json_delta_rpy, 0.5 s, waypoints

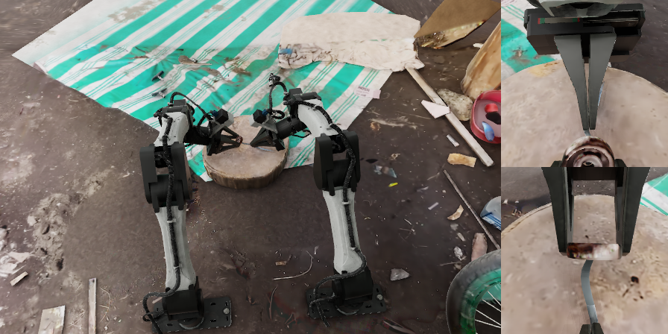R 477 -3 96, -7 87 -49, 100 7 -2, 1. L 475 56 122, 4 -93 -37, -100 -4 0, 30. Camera -128 44 878, 55 -3 -83, -8 -100 -2

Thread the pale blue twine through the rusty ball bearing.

{"right": {"grip": 0.00}, "left": {"position": {"x": -1.6, "y": -0.3, "z": -0.9}, "rotation": {"roll": 0.0, "pitch": 0.4, "yaw": 0.0}, "grip": 0.00}}
